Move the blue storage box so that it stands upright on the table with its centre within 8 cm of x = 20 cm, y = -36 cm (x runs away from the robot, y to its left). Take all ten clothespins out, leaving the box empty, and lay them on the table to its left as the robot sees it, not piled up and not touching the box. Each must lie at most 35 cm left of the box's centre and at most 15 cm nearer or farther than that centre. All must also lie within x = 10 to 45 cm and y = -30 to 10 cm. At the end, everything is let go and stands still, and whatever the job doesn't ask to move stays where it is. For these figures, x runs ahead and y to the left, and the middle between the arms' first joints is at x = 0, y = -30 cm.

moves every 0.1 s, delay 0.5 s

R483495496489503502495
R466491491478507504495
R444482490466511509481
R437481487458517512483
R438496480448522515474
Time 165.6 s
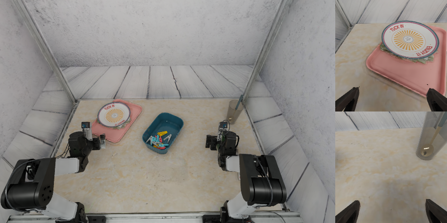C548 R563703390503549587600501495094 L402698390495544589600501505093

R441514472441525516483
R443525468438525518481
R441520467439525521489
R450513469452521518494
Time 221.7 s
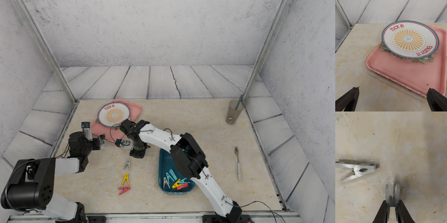C548 R460714367484599506520497598016 L402698390495544589600501505093

hold
R500499500500500500519
R500499500500500500519
R500499500500500500516
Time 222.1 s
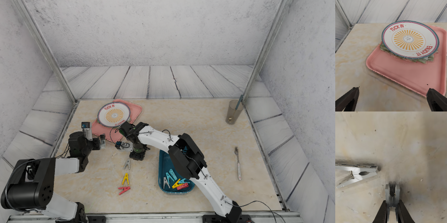C548 R460717366486599505520498598016 L402698390495544589600501505093

hold
hold
hold
R505481498500502501500
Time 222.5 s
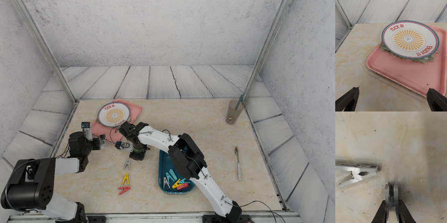C548 R460717366486599505520498598026 L402698390495544589600501505093

R510462495500503501500
R526444487500513502500
R538425480501522504500
R553426473503530506500
R563437471503534507500
R571464470503536506494
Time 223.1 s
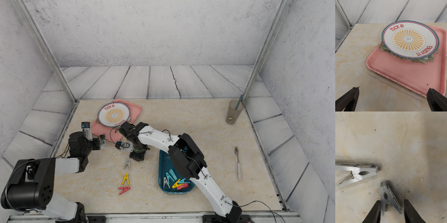C548 R461717365487599504521499598034 L402698390495544589600501505093

R571482472503537506494
R563506477504537506495
R555521482505537507500
R532529494506530507500
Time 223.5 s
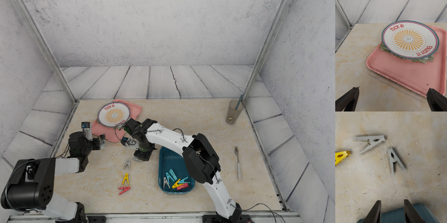C548 R473701356487599506538500592034 L402698390495544589600501505093

R512529505507522507500
R494513514508514508500
R491501515507508507500
R492495512506505506500
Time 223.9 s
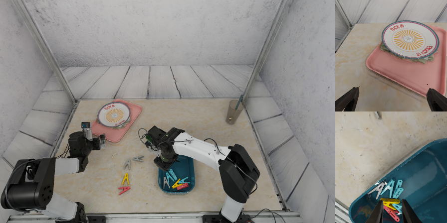C548 R497699343490599509567500574028 L402698390495544589600501505093

R496496509504503503500
R498496506503502502500
R500497505503501501500
R500497504
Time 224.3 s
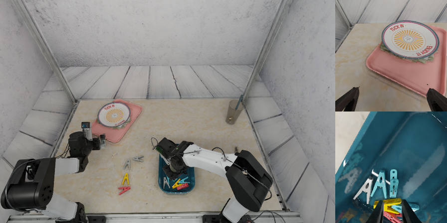C548 R504708340490599514581500558028 L402698390495544589600501505093

R500497503
R501498501
R501498501
R501498500
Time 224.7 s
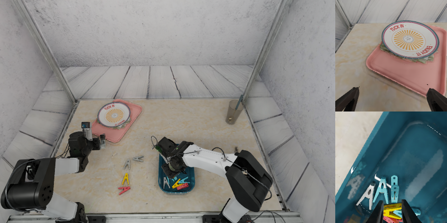C548 R503708342488598516583501556028 L402698390495544589600501505093

R500498500
R500498500
hold
hold
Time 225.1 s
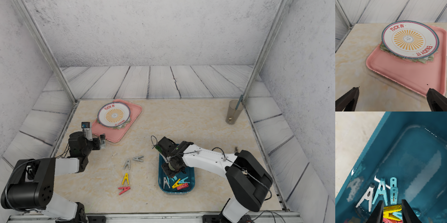C548 R502708343488598518583500556028 L402698390495544589600501505093

hold
hold
R499505503
R498510506
R498514506
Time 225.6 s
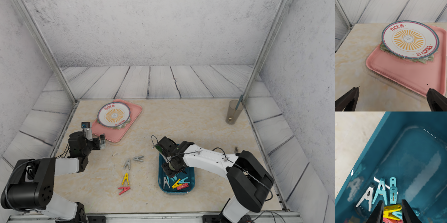C548 R502707343487597519583500556028 L402698390495544589600501505093

R497517505
R497518503
R497516503
R498512502
R499510501
R499508500
R499507500
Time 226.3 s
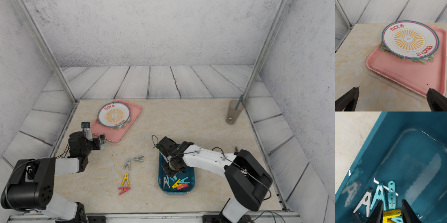C548 R502710344487597520584500555028 L402698390495544589600501505093

R499507500
R500507499
R500506499
R499503500
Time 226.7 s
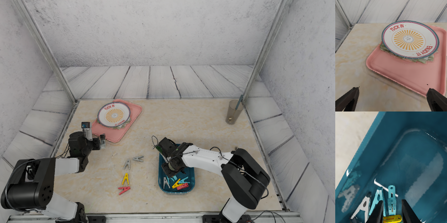C548 R502711345486597520584501555028 L402698390495544589600501505093

hold
hold
hold
hold
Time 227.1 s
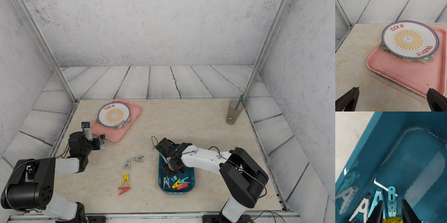C548 R502713345487597519583500555028 L402698390495544589600501505093

hold
R499499500499500501473
R499499500499500501473
R499499500500500501490
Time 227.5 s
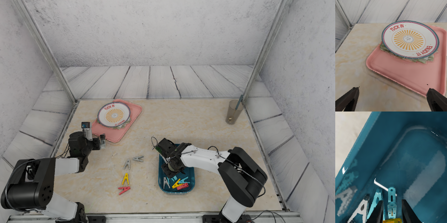C548 R502713345488597519583500556028 L402698390495544589600501505093

R499499500500500500490
R499499500500500500490
R500491498
R501483496
R503468494
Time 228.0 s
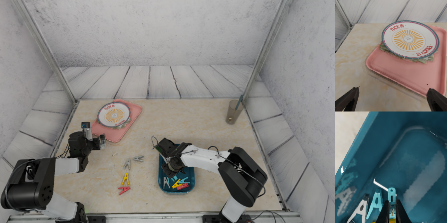C548 R502713345488597519583500556011 L402698390495544589600501505093

R504454492
R505449492
R507452490
R508471489
R508486489498500498490
R506495491
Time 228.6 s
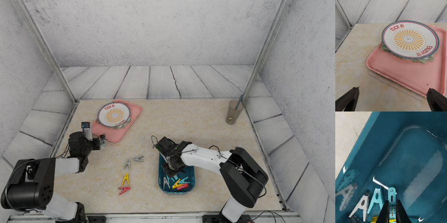C548 R503710345489598518583500556011 L402698390495544589600501505093

R503495494
R501495496
R501494496
R500494497
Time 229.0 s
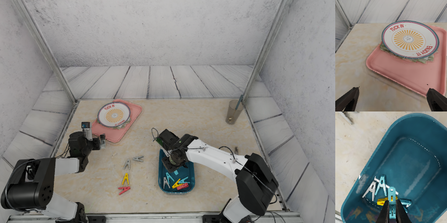C548 R503697345487597520583500556011 L402698390495544589600501505093

R500495498
R500498499
hold
hold
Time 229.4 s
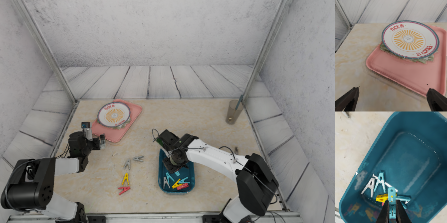C548 R504697343488598518583500556011 L402698390495544589600501505093

hold
R483493504
R466485507499500499490
R444480513498500499490
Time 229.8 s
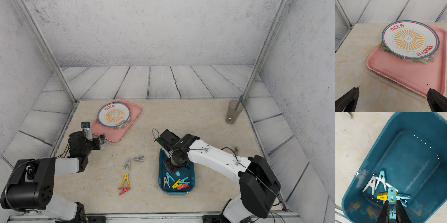C548 R504696343487597519583500556011 L402698390495544589600501505093

R434483515497501497490
R433495513495502495490
R434505512495503494490
R442527511495503493490
R449545510495503492490
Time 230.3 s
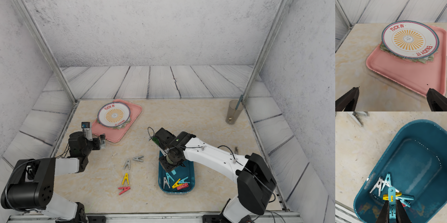C548 R496691344485597519582501557011 L402698390495544589600501505093

R467567507495503492490
R479579506496503493490
R492565504498502495490
R495549505
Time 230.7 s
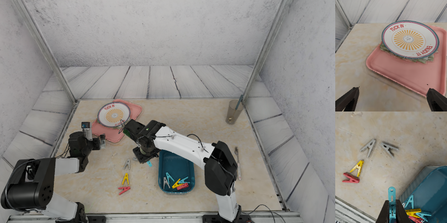C548 R470686350483597517582504558011 L402698390495544589600501505093

R496529505
R496518504
R499515503
R501516502
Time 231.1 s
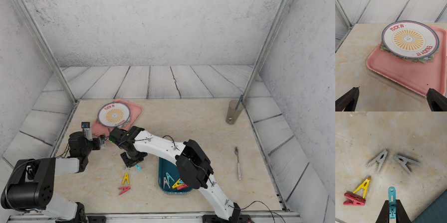C548 R459704351491599512583501556011 L402698390495544589600501505093

R503516501
R503516501499501497490
R504515500499500497490
R504512500
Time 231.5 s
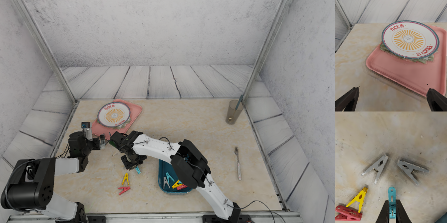C548 R457710352489599513583502556011 L402698390495544589600501505093

R503505501
R500500502
R500498502
R500498502
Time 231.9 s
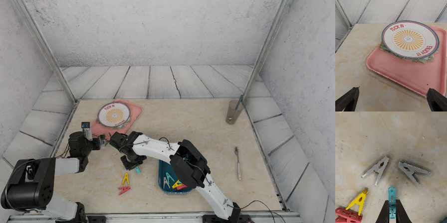C548 R457711352489599513583502556011 L402698390495544589600501505093

hold
hold
hold
hold
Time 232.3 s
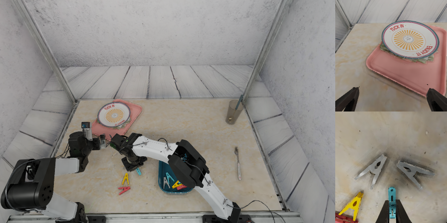C548 R458714352492599512583500556011 L402698390495544589600501505093

hold
hold
hold
R499499500500500500514
R499499500500500500512
R499499500500500500509
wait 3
R504486497
R507470494
R520454488501499501500
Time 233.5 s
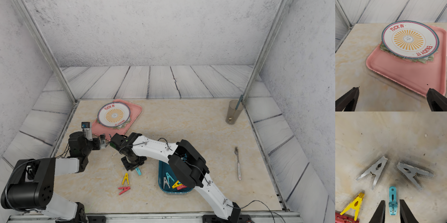C548 R457713352491599513583501556022 L402698390495544589600501505093

R533442483502498502500
R550443478503496503500
R559450477504495504500
R566471477503495503500
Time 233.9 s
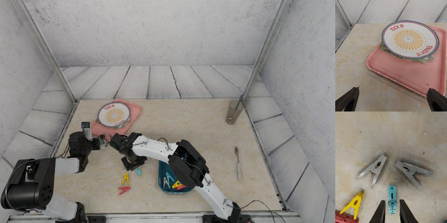C548 R458713352492599512583500556022 L402698390495544589600501505093

R566485482503495504500
R564499485504495504494
R560506485504494506494
R547523488504494507500
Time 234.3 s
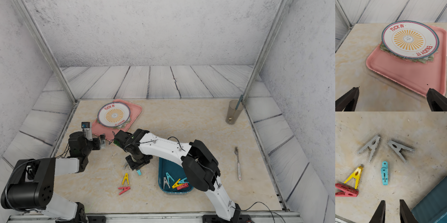C548 R468700346492599512582500558022 L402698390495544589600501505093

R535537491504493507500
R515539497504494507500
R500534502504495508500
R488514506505497510500
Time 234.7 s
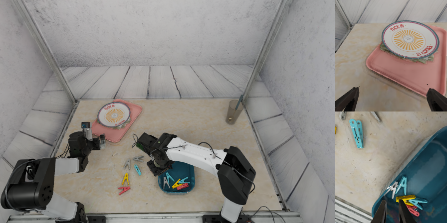C548 R492696338492599513579498561018 L402698390495544589600501505093

R487504507504498509500
R491500504502499507500
R495501501500499505500
R497501498499500504500
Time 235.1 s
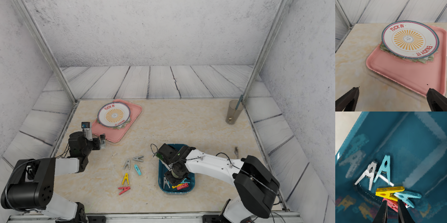C548 R507709333493599513576497565017 L402698390495544589600501505093

R499502498499500503500
R499501497
hold
R499498500
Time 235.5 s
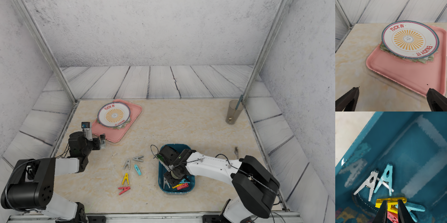C548 R505711336488598517575498566017 L402698390495544589600501505093

R499498500
R500498500
R500498500
hold
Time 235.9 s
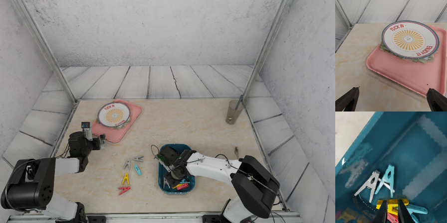C548 R504712335486598516575500566017 L402698390495544589600501505093

hold
hold
hold
R500506502
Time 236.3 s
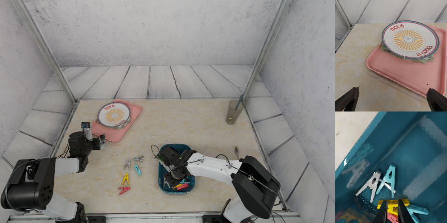C548 R504711335485597516575501566017 L402698390495544589600501505093

R500512504
R500516505
R499518505
R497517504
R497515503
R498511502
R499508501
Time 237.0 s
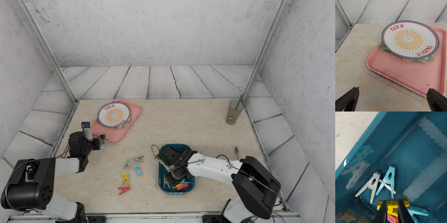C548 R504712336484597517575501566017 L402698390495544589600501505093

R499506501
R500506500
R501506500
R501506499
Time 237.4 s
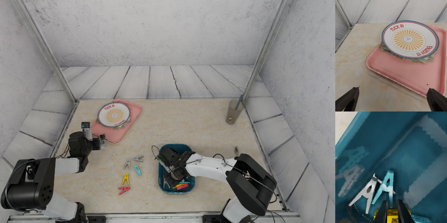C548 R504716336484597517575501566017 L402698390495544589600501505093

R501505499
R500503500
hold
hold
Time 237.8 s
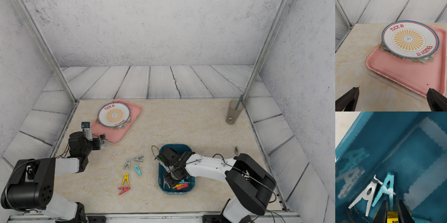C548 R503716337484597518575501566017 L402698390495544589600501505093

hold
hold
R500500500500499500483
R500500500500499500483
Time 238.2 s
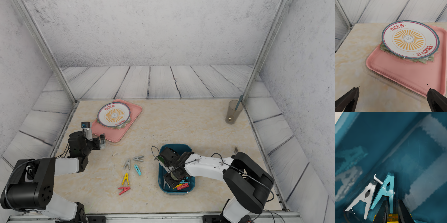C548 R503717337485597517575500566017 L402698390495544589600501505093

hold
hold
hold
hold
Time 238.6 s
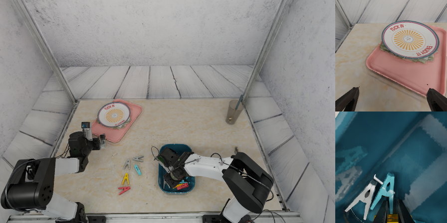C548 R503718337485597517575500566010 L402698390495544589600501505093

R502490498
R503480497
R506461494
R505442494
R504437495
R507443492
R510467490498500497497
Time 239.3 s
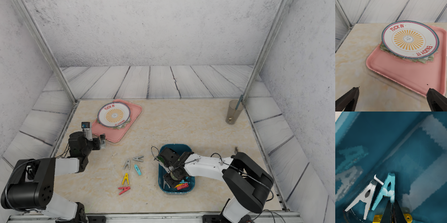C548 R504717336485598516574500567004 L402698390495544589600501505093

R511484490497500496497
R508493492498500497497
R504494495
R501493498
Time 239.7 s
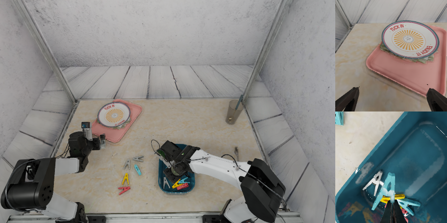C548 R503702337482597519574501567004 L402698390495544589600501505093

R500492499
R499492500
R499493501
R499496501
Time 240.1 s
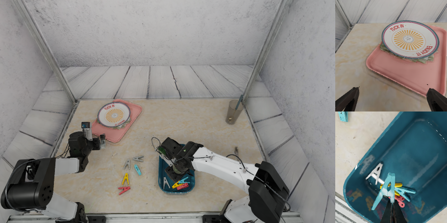C548 R506698335485598516574500567004 L402698390495544589600501505093

hold
hold
hold
R481501500499494499497
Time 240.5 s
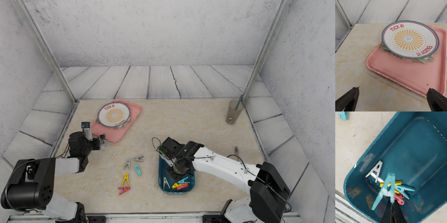C548 R506696334485598516574500567004 L402698390495544589600501505093

R462501499499487499497
R439507499498479498497
R428514498497473497497
R424523498497470496497
R424528497497469497497
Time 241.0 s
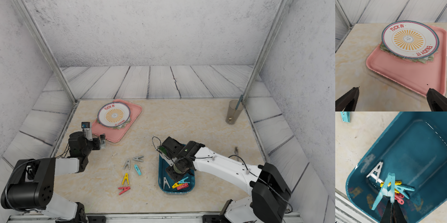C548 R506695334484597516574500567004 L402698390495544589600501505093

R437544496498468497497
R449558496498467497497
R472554496498476497497
R484542498498485499497
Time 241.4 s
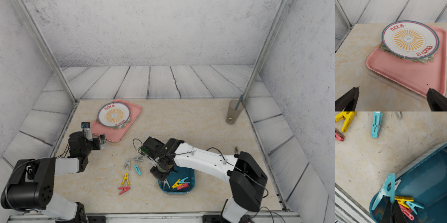C548 R487696335484598512559500581004 L402698390495544589600501505093

R491521499499492502497
R494512499499495502497
R499512497498497500497
R502513496498497499497
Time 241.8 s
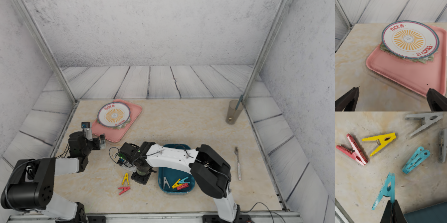C548 R468709334486599505533500594004 L402698390495544589600501505093

R503513496498498498497
R503513495498498498497
R503512495497498498497
R503510496498499498497
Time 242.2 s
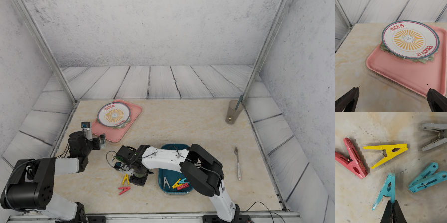C548 R464714335484599505525500597004 L402698390495544589600501505093

R502507497
R501502499
hold
hold
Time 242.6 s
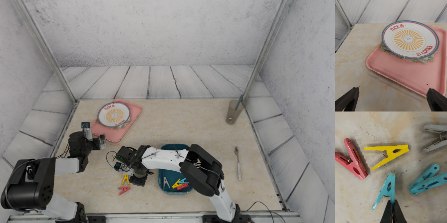C548 R464715335484599504524500597004 L402698390495544589600501505093

hold
R500499500500500500514
R500499500500500500513
R500499500500500500510
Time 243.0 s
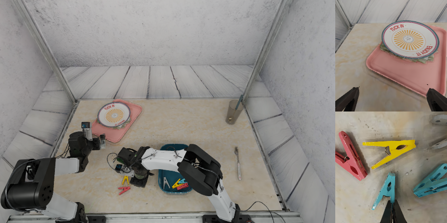C548 R465717334485599502523501597004 L402698390495544589600501505093

hold
hold
hold
R503481499500499500500
R507463499499498501500
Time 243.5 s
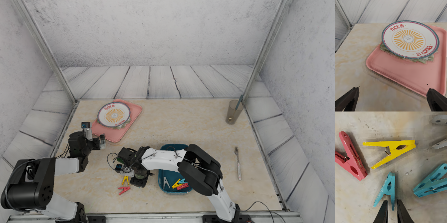C548 R465717334485599502523501597015 L402698390495544589600501505093

R518441497498490502500
R528423497497482505500
R549425496496476506500
R566439495494473506500
R580470490492471503511
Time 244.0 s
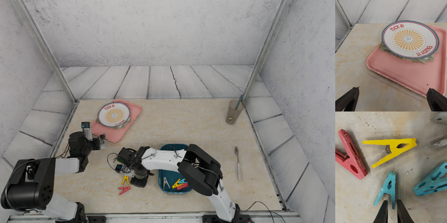C548 R466717334486599502523502597015 L402698390495544589600501505093

R586496485491469500511
R572526484491467500509
R556544486491466502500
R530545490494471504500
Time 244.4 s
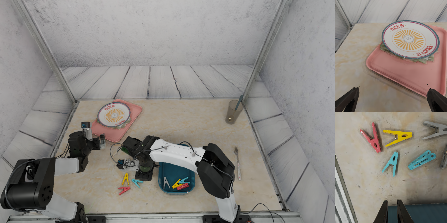C548 R473698334481598497507505600015 L402698390495544589600501505093

R510539496497478506500
R497522501500486507500
R496510502500493505500
R497501502500497504500
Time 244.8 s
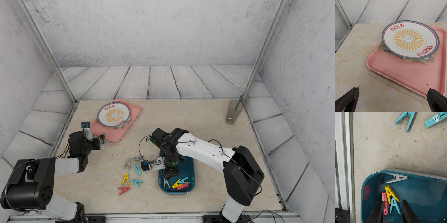C548 R499698331485597483482515597028 L402698390495544589600501505093

hold
hold
R502500499
R502500499
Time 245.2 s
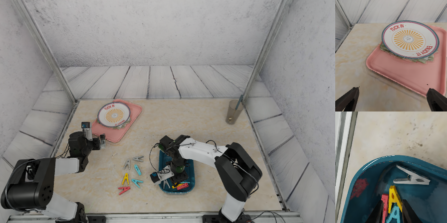C548 R505710329487596475462518591029 L402698390495544589600501505093

R502500498
R502500498
R502500498
R502500498
